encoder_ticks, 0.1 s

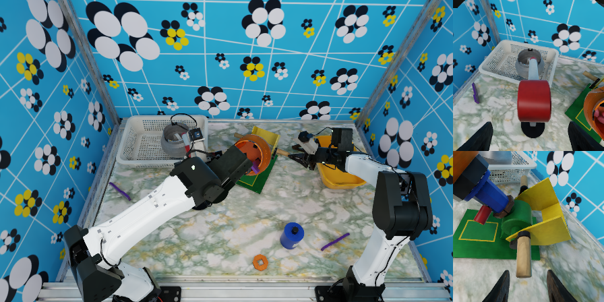R joints -1 109 71 -6 -48 -49, 470 -186 126, 48 74 -47, 87 -46 18, 41. L joints -52 82 87 -69 -56 -58, 295 159 305, 80 33 -50, 36 -93 -3, 83. Camera -126 86 876, 62 -2 -78, -1 -100 2
2041,3288,2850,1979,1503,1496,41,1461,2977,3041,1261,1409,1390,83

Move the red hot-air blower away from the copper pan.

2044,3289,2845,1972,1497,1498,40,1505,2961,2994,1368,1444,1474,83
